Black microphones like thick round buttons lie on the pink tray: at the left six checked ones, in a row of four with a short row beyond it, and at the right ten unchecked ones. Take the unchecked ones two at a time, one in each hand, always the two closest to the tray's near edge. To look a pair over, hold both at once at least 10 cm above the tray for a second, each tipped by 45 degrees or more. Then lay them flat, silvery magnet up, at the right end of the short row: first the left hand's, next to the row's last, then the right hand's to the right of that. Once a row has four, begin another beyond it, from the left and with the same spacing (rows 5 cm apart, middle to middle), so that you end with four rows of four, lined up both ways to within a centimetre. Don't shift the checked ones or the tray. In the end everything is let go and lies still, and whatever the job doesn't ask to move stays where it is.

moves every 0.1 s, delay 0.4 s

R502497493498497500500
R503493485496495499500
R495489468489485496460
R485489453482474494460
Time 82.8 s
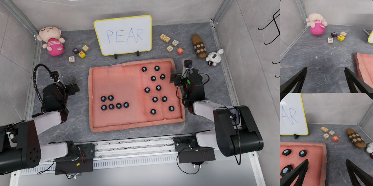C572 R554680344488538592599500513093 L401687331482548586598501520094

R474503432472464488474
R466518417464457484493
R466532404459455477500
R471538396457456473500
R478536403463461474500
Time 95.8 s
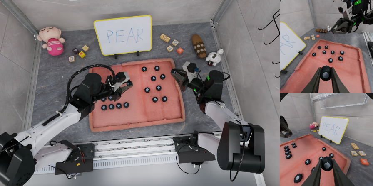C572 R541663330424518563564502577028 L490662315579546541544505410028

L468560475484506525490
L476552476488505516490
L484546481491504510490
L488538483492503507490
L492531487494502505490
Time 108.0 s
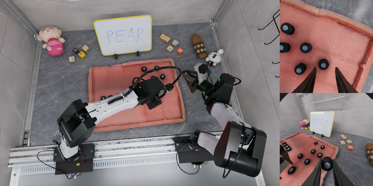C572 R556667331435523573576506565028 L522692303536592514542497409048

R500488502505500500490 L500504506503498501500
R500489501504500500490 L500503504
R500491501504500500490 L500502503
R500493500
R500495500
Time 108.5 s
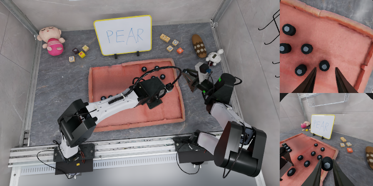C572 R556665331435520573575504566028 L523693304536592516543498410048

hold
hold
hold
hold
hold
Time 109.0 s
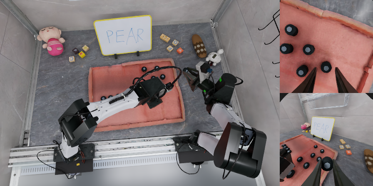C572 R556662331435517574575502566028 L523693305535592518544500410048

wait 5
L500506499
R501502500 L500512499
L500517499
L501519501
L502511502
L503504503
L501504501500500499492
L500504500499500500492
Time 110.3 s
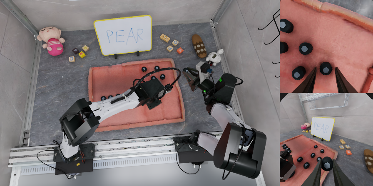C572 R556662331434517574575502566028 L522697304534592517544500410048

L500504499499500500491
L500504498499500500495
L500504497498500500482
L499504497498501500484
L498504496498501501491
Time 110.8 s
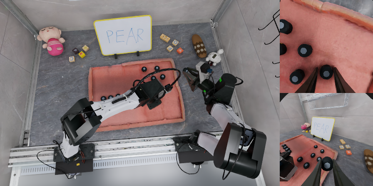C572 R556662331434517574575502566028 L523698305536592519544501410040

L498504496498501501493
L502486499500501499493
L506468502501501496493
L505457502501501496490
L504447503502500496490
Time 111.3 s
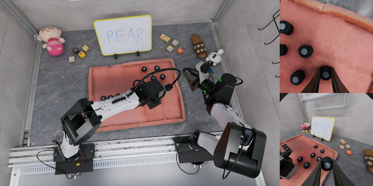C572 R556663331434518573575502566028 L523698305536591519545501411028

R497495500501501499490 L496446504506500489490
R495491500503502498490 L485447504509499482490
R487491499503502498490 L468439508516497470490
R479493498502502499490 L462429519523495460490
R473496499501503500490 L462417528531495451490
R472496500501504500490 L467406534538495446490
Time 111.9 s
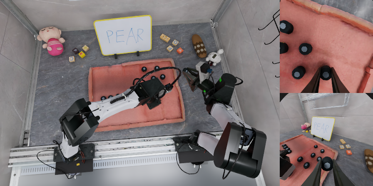C572 R555662331434517573575502567028 L521695303536592515544498410028

R475494502501506500490 L472402533540497446490
R478492503502507501490 L473401530541498448490
R486497506500508501490 L484415526535500459490
R493503507498507501490 L492429519529501468490
R499502507499506501490 L501439514523501478490
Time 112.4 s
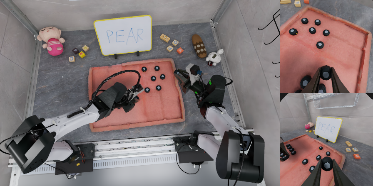C572 R543662328431518570572500570028 L496685304564569534553493415028

R501501505499504501490 L503451511518500485490
R501498503501503501490 L502461509514499490490
R501496503 L501468508511498493490
R501496503 L500473507509498494490
R501496503 L500475507508498495490
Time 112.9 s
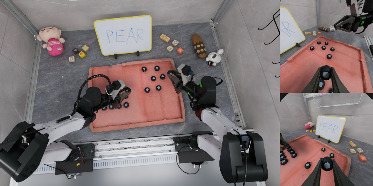C572 R537664328433520571573501568028 L488672310581532549554494416028

R501496503 L500476506508498495490
R501497502 L500478506507499496490
R501497502 L499481505506499497490
R500498501 L499485504504499497490
L500487503503499498490
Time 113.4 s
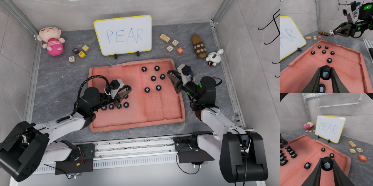C572 R537664329433519572573501568028 L489669311582526551553496416028

L501492502
L501496502
L501498502
hold
hold
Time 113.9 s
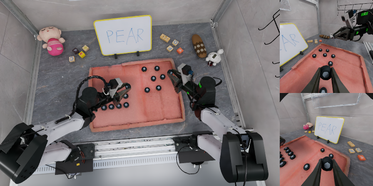C572 R537663329435519573575501566028 L488664312583521553554498416028

L501502500
L500503499
L500503499
L500503499
L500502499
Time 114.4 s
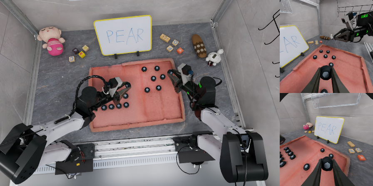C572 R537663329435519573575501566028 L489663313582519553555499416028

hold
hold
hold
hold
L497493502501502502490
L494485504501504503490
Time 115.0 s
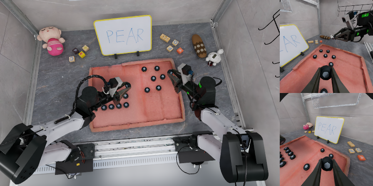C572 R537663329435518573575501566028 L488663313582520553555499416028

L480497506496507513490
L467514507490509522490
L455545504480512534490
L450569497472515541490
L446579491469516545490
L442583485468516547490
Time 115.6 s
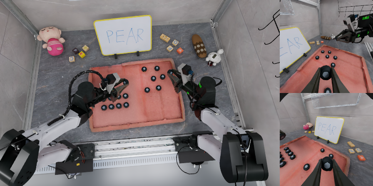C572 R537663329435518573575501566028 L486659315582522553554500416028

L445576479471516544490
L447565479475515540490
L460559475480513530490
L470555473483510521490
L481548475488507513490
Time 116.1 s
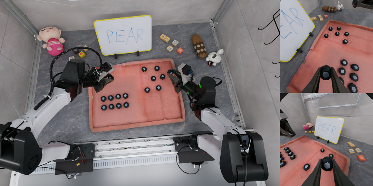C572 R537663329435518573575501566028 L464673326563569536546505411028

L489541481491505507490
L493535484493503504490
L495528489494502502490
L496521490495501501490
L497517490495501501490
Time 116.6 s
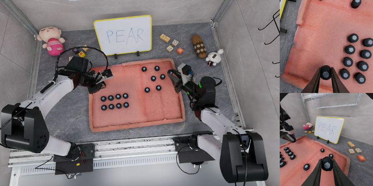C572 R537663329435518573575501566028 L453690322541590517535502406028

L497516489495501501490
L497516488494502501490
L497515487494502501490
L497516487494502501490
L498514488494501500490
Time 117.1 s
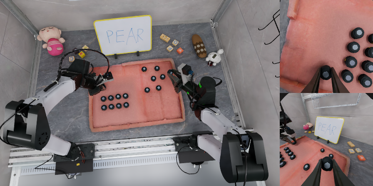C572 R537663329435518573575501566028 L452694322539590517534503406028

L499509492496501500490
L500503496
L501500497
L501499498
L501499498
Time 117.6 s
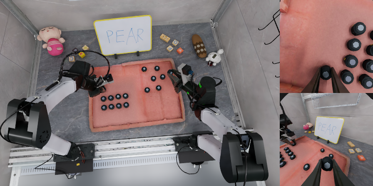C572 R537663329435518573575501566028 L451697320539591514533500406028

hold
hold
hold
hold
hold
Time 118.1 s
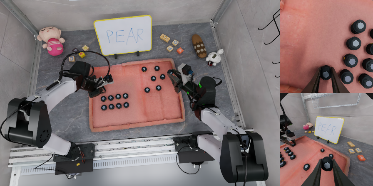C572 R537663329435518573575501566028 L451698319538592512533499405028

R493498503499499498490 L500499500500499500516
R486495506498498496490 L500499501500499500516
R465502504493493490490 L501484506503499499512
R450509502489489485490 L502469511506500499500
R436523497484486479490 L501457511506500499500
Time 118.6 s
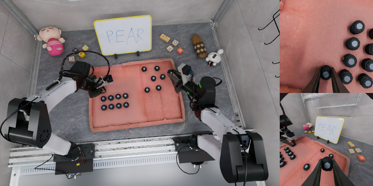C572 R537663329434518573575501567028 L451698319539591511532498405029

R432538495480485474490 L501448512507499498500
R432546493480485470490 L487458502504497497500
R433547492481485468490 L474473490499495497500
R435546491484485467490 L447481486499490496500
R435544489486484466490 L430484487500488495500
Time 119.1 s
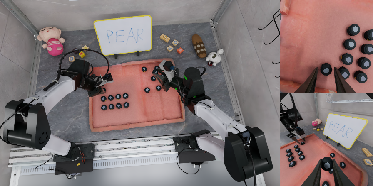C572 R519660328425528560562499578028 L451695319539591511532498405042

R437544488488483464490 L422492487501487495500
R439544486489482463490 L425500489500489495500
R450544486491484464490 L446500494502494496500
R461545485493485466490 L463496501504498497500
R484545486494490472490 L484499502503502499500
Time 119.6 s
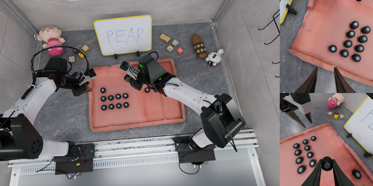C572 R484672326428562530538499593028 L436684319541589518545498411042

R500543490495494477490 L496502501502503500500
R515545490494497483490 L501502501501503501500
R516544492495498488490 L501502501
R514537495496499492490
R511532497497499494490 L501502501
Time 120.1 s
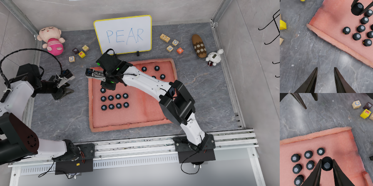C572 R454684322448585509513497599028 L412684316541587527558497418042

R507523500499500495490 L501502500
R505517501499500496490
R505515502499500496490
R505515501499500496490
R505516501499500496490
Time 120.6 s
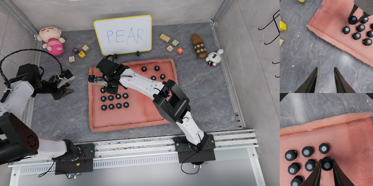C572 R457693319457590504511501599028 L412684316541587527557498418042

R505515501499500496490
R505514501499500496490
R504508501
R503502501
R502499501
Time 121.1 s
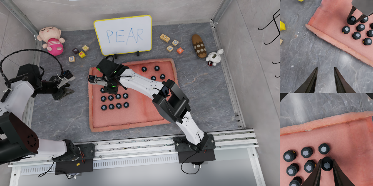C572 R457695319457590504511501599028 L412684316542587526556498418042

R502499501
R502499500
hold
hold
hold
hold
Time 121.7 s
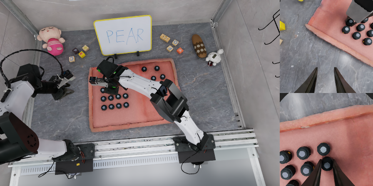C572 R458698319459591503510501599028 L412684316542587526556498418042

hold
hold
R500499500500500501515
R500499500500500501515
R496478502502500503512
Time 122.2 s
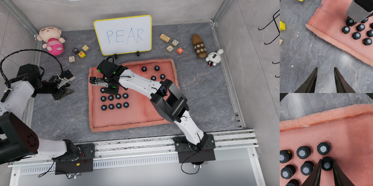C572 R458698319460592503511501599028 L412684316542587526556498418042

R493457504504500505500
R494443504504500505500
R496434504504500506500
R517449506503504503500
R537467508502508500500
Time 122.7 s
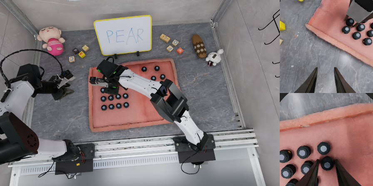C572 R458697319460592503511502599042 L412684316541587526556498418042

R560481507501513499505
R574487508500517499505
R578486507502519502500
R574481509505520505500
R571484509505520507500
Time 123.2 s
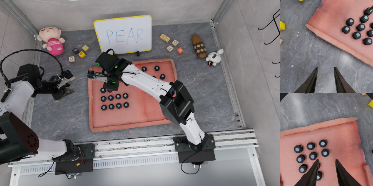C572 R460683321458590506512499599042 L412685316541587526557498418042

R570489509505519507500
R570498509504519506500
R571504507504518505500
R559507507504515505500
R548509507505512505500
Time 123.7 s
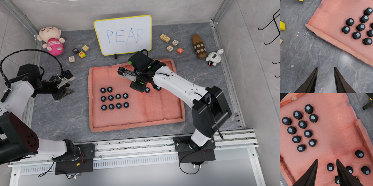C572 R498681320465593514537500593047 L412685316541587526557498418042

R525516505504506505500
R510523503502502504500
R494518501502497504500
R488512502502496504500
R488506501502496504500
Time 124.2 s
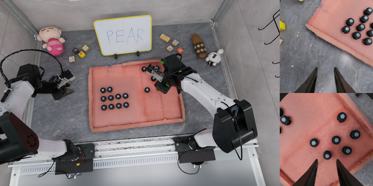C572 R527687321470593522560500580047 L412685316541587526557498418042

R490502500502497504500
R492502499502497504500
R493502498501498503500
R493501498501498503500
R493501499501498503500
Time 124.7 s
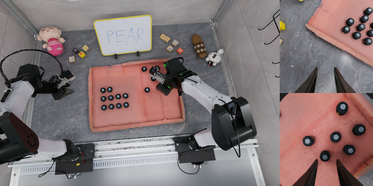C572 R529692322470593523560500580047 L412685316541587526557498418042

R495501499500498503500
R497500499
R498500500
hold
hold
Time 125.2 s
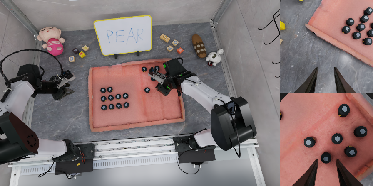C572 R527693321468592523559500581047 L412685316541587526557498418042

hold
hold
R502507499
R503513498 L500500501
R502518499
